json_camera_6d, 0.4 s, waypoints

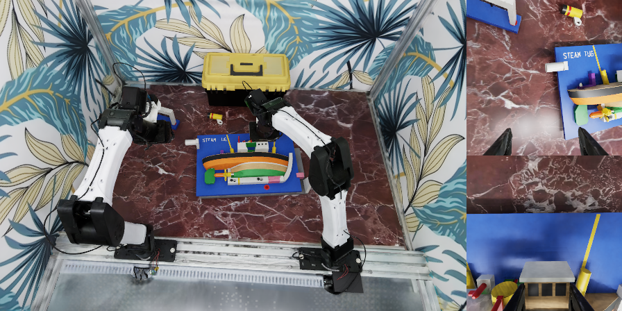R 106 -65 1050, -1 26 97, 100 -4 2, 37. L -226 -62 908, 24 9 97, 97 -5 -24, 61. Camera 979, 1 -50 -87
{"right": {"position": [0.106, -0.065, 1.050], "rotation": [-0.041, -0.964, 0.261, 0.999, -0.036, 0.023], "gripper": 0.037}, "left": {"position": [-0.226, -0.062, 0.908], "rotation": [-0.027, -0.995, 0.096, 0.970, -0.049, -0.239], "gripper": 0.061}}

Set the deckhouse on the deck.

{"right": {"position": [0.106, -0.065, 1.051], "rotation": [-0.037, -0.965, 0.261, 0.999, -0.032, 0.024], "gripper": 0.000}, "left": {"position": [-0.226, -0.062, 0.906], "rotation": [-0.028, -0.995, 0.093, 0.970, -0.049, -0.240], "gripper": 0.060}}
